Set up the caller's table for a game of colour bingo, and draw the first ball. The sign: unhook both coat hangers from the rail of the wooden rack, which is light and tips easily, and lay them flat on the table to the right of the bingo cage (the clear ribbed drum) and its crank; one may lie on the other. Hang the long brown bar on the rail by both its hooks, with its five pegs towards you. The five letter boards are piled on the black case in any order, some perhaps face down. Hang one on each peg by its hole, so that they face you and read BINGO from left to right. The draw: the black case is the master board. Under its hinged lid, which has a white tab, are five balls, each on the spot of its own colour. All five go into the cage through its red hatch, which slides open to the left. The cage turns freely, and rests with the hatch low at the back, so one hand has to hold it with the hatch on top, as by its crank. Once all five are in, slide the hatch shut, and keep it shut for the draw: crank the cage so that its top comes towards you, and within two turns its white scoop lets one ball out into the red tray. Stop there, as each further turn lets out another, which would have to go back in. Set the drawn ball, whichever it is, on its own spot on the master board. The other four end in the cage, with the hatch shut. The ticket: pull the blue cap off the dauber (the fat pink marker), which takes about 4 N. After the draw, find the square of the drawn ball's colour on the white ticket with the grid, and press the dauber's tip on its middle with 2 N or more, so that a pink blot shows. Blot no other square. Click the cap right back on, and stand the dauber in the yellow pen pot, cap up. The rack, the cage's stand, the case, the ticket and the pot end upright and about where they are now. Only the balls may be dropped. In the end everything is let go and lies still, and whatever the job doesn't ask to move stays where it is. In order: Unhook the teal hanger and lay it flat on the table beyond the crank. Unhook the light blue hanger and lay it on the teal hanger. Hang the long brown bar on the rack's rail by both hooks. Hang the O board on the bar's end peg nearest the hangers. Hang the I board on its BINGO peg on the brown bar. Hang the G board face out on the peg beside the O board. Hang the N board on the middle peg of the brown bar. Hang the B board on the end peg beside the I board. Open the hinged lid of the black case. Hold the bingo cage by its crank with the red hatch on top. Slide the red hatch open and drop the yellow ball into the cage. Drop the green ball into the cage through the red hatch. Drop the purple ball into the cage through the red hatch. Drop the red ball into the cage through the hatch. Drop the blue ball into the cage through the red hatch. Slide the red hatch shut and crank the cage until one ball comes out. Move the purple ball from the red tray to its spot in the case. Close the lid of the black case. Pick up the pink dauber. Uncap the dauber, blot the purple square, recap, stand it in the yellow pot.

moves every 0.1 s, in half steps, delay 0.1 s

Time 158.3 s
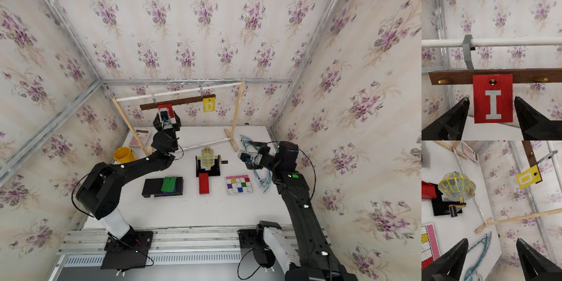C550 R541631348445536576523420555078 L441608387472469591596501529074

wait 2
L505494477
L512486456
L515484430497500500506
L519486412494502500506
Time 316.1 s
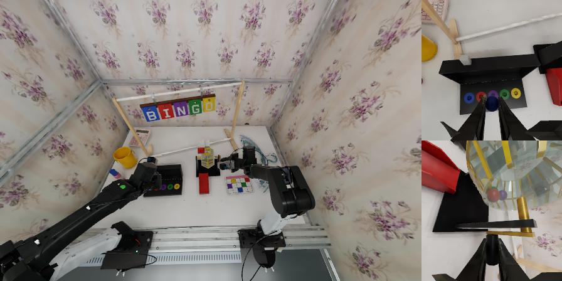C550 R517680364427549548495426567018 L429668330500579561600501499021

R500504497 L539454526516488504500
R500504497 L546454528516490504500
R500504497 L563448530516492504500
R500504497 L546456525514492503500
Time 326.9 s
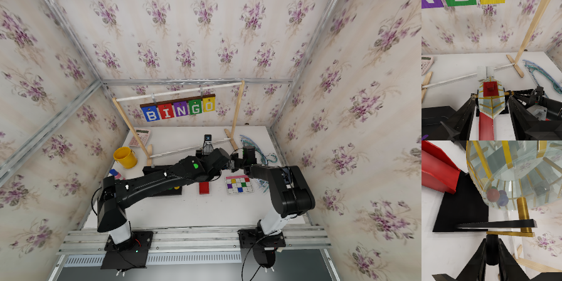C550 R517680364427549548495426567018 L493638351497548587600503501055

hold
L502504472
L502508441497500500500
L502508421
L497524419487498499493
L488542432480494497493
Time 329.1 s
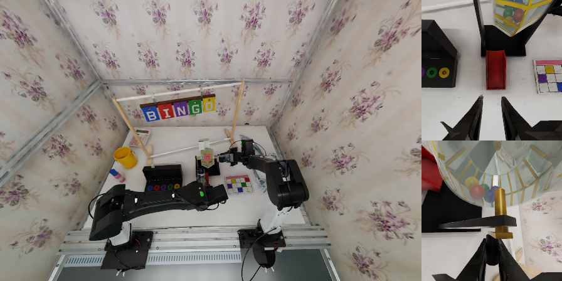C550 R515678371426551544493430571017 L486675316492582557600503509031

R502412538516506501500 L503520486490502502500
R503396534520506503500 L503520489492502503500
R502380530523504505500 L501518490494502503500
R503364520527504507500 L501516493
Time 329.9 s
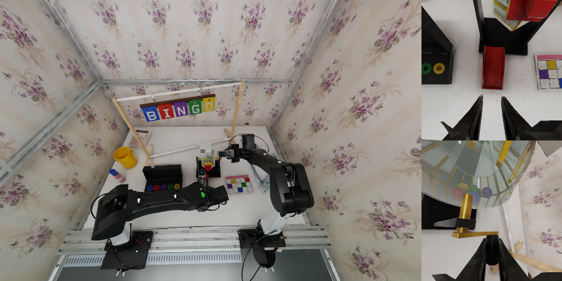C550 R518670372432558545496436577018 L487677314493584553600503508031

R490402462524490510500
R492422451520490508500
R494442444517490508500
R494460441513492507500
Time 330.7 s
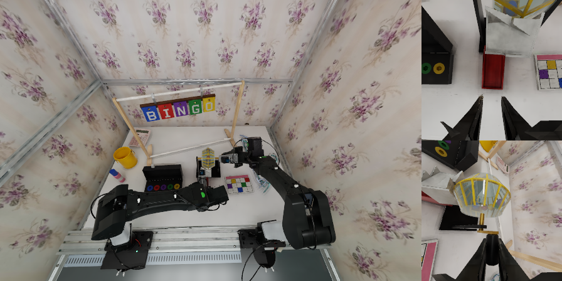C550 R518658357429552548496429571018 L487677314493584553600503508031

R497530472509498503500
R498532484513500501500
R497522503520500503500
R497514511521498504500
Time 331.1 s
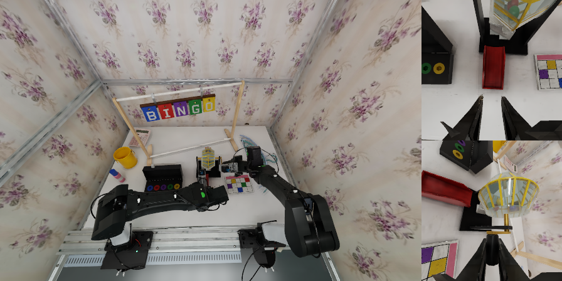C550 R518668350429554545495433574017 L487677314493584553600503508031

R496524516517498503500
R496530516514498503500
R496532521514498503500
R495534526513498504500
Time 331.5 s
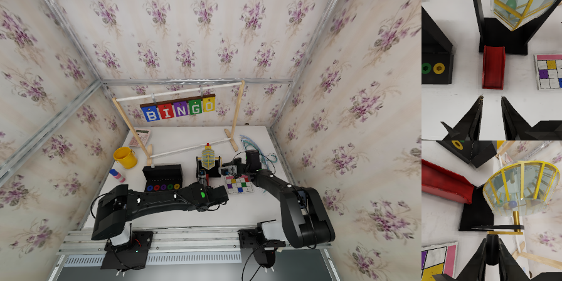C550 R518674351429552547495430571017 L487677314493584553600503508031

R495534531510498504500
R493532535507498504500
R492526540506498503500
R492524543
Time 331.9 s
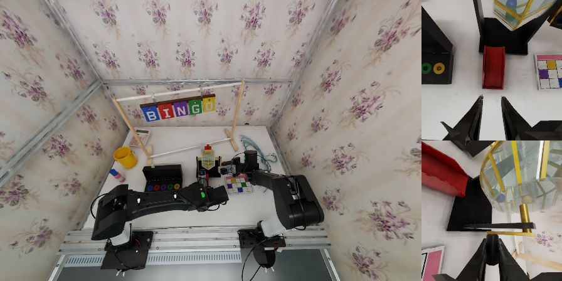C550 R518679358429549550496425567017 L487677314493584553600503508031

R491518544
R489516543493496502500
R489512540492496500500
R492510540490498499500
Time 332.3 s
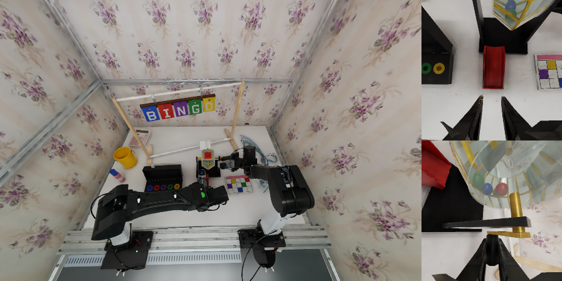C550 R517679367427546551496423564017 L487677314493584553600503508031

R496496541491502497500
R499488541491504497500
R501476540493506499500
R502462541496506499500
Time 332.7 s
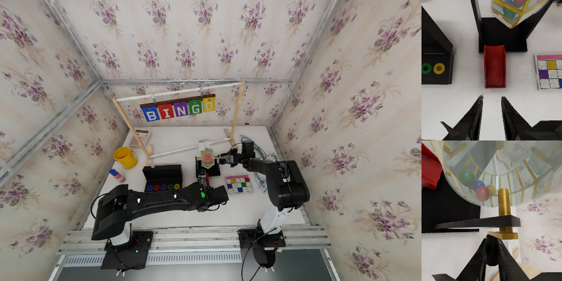C550 R515678371426549546494426567017 L487677314493584553600503508031

R503448537501508499500
R505432535506508500500
R503418531513506501500
R505398530517506503500
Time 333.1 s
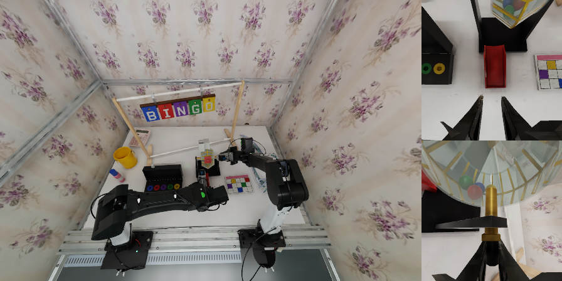C550 R515677372427553543493432573017 L487677315493584554600503508031

R505382524521504504500
R503368517526504505500
R502362507531502505500
R499366496533498507500
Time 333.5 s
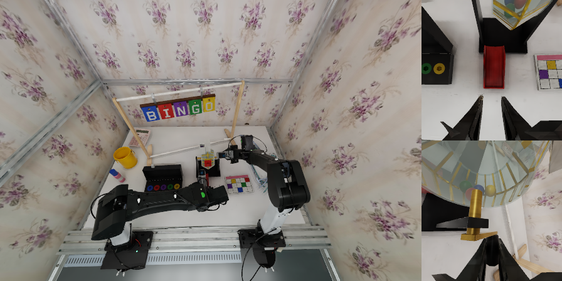C550 R516676372430558541494438578017 L487677315493584554600503508031

R494384486528494508500
R493410476521492507500
R494434472516492507500
R495444470514492505500
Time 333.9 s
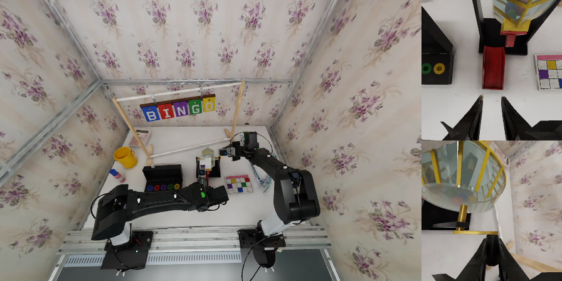C550 R517662370430554547496432573017 L487677315493584554600503508031

R495452468514494505500
R495458465514494505500
R497466463513494504500
R497472463511494503500
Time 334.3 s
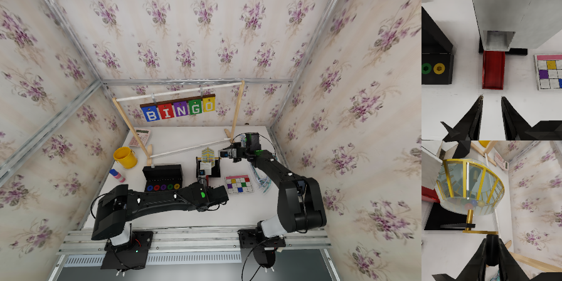C550 R517659366430553548496430572017 L487677315493584554600503508031

R498480465510496504500
R498486465510496504500
R498492462509496503500
R498498462509498503500
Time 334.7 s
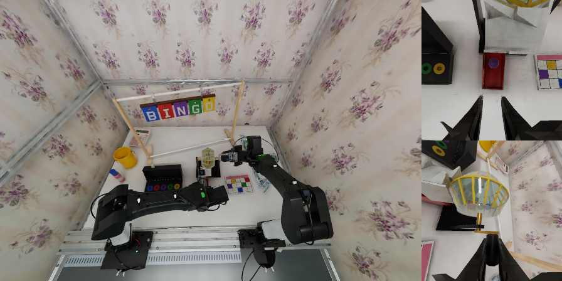C550 R517658360429552547496429571017 L487677315493584554600503508031

R500508466510498501500
R500512475510498501500
R500508489513500501500
R499488507518500501500
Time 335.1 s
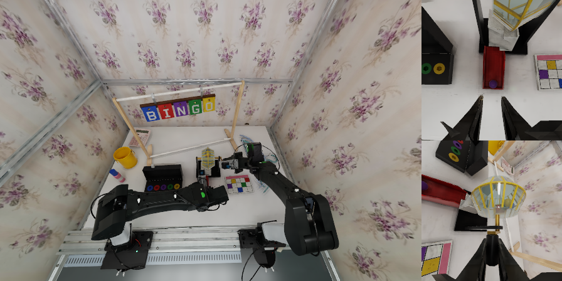C550 R518664352428554544495433574017 L487677315493584554600503508031

R499476516523500503500
R497478517523500503500
R497482517523500503500
R499484518520500503500
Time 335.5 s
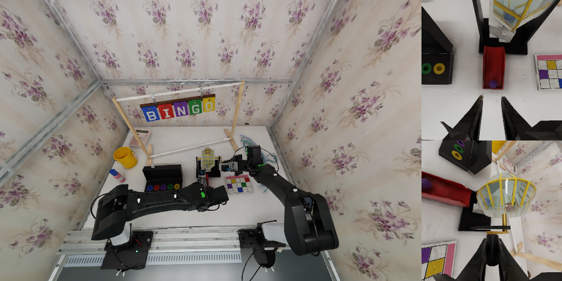C550 R518667350428554544495433574017 L487677315493584554600503508031

R497486520520500503500
R497488520520500503500
R497482520520500503500
R497474520520500503500
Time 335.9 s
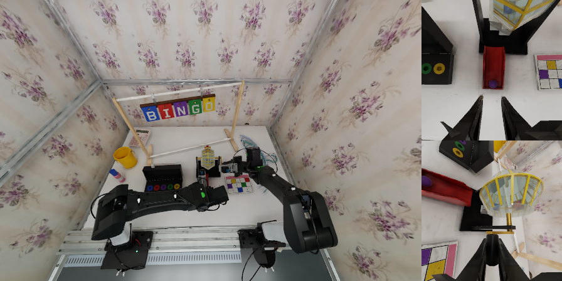C550 R518670350428554544495433574017 L487677315493584554600503508031

R497470520520500503500
R497470520520500503500
R497470520520500503500
R497468520520500503500
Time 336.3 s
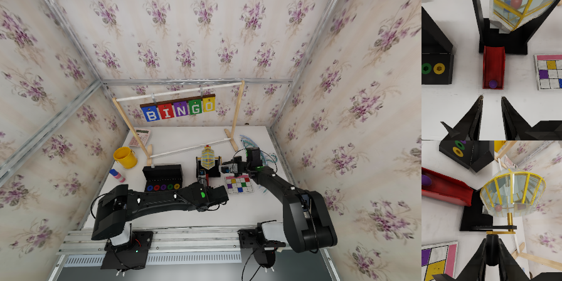C550 R518670350428554544495433574017 L487677315493584554600503508031

R497468520520500503500
R497468520518500501500
R497468520517500503500
R499470518517500503500
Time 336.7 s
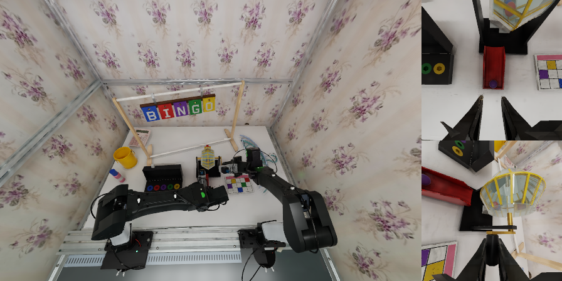C550 R518670350428553545495432573017 L487677315493584554600503508031

R497472517514500503500
R499476513511500503500
R500482508506500503500
R499488504
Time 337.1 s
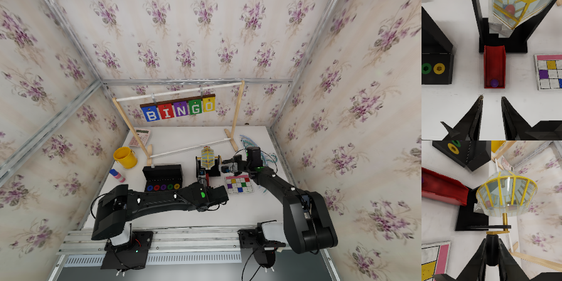C550 R518667352428550548495427569017 L487677315493584554600503508031

R500492503501500501528
R500494503500500503528
R500496500499500501517
R500504494493500502500
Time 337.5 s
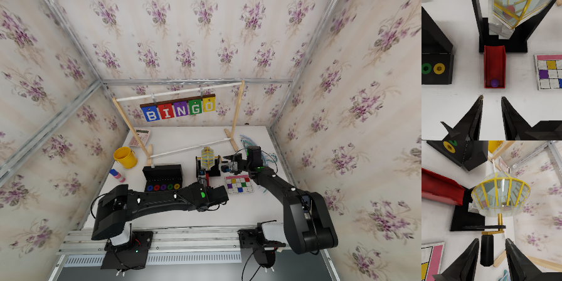C550 R517665354428548550495425565043 L487677315493584554600503508031

R501508493492500500500
R501510490492500500500
R503510491492502500500
R501510493493502499500
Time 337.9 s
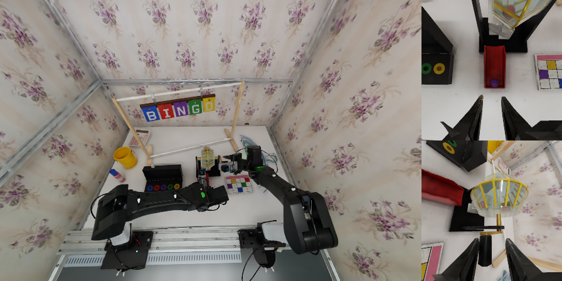C550 R517665354427548549495425566044 L487677315493584554600503508031

R501506496
R503504497
R501502499
hold
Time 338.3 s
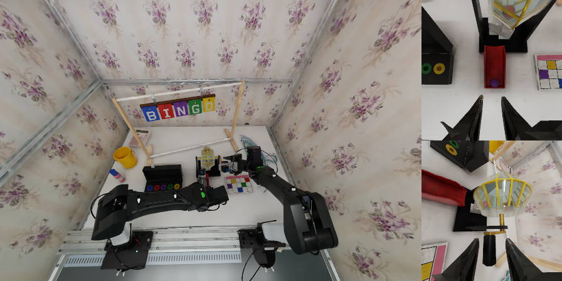C550 R517666353428549548495427568044 L487677315493584554600503508031

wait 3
L503520514
L505540527
L508556535
L506558537
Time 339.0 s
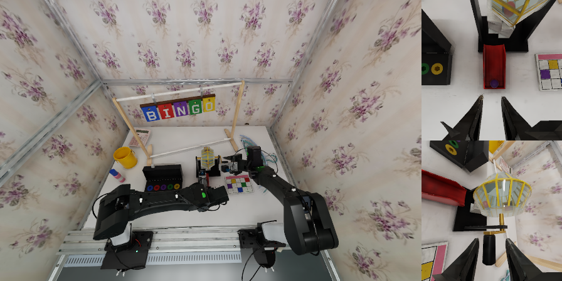C550 R517666353428549548495427568044 L487679315493584554600503508031

L508542532
L509532523
L510528515
L509532511
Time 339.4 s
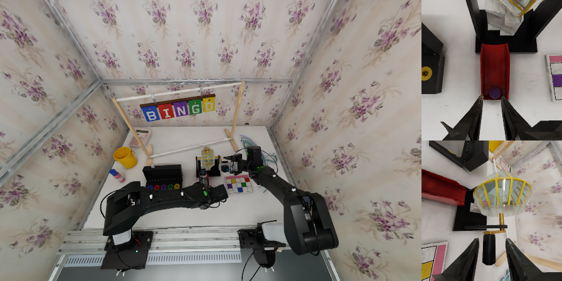C550 R518666353428550549495427568044 L487687319491584554600505508031

L504526510
L502524510
L502520510
L502524510
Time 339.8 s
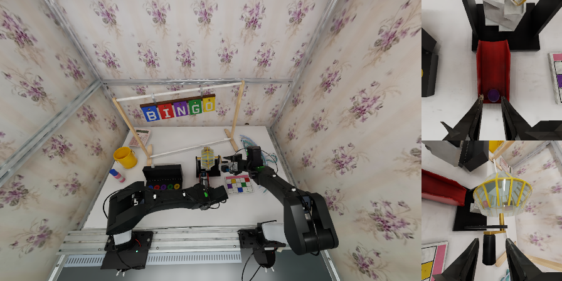C550 R517666353428550549495427568044 L488690319492584554600504508031

L500526508
L499524507
L499518507
L500512508
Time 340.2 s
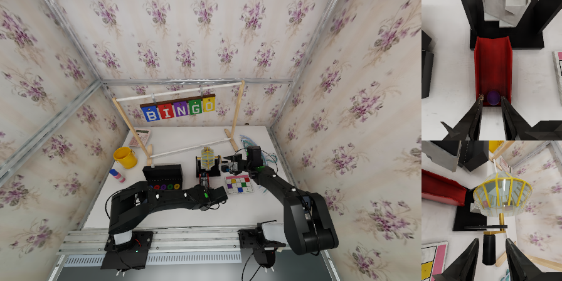C550 R517666353428550549495427568044 L488692319492584554600504508031

L499510507
L499510507
L497510506
L497510506
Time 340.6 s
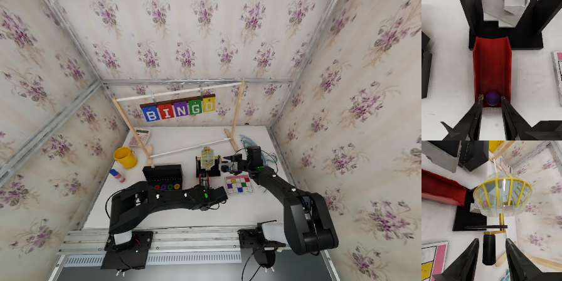C550 R517666353428550549495427568044 L488693319493584554600503508031

L497508506
L499506501
L501504499
L503502497
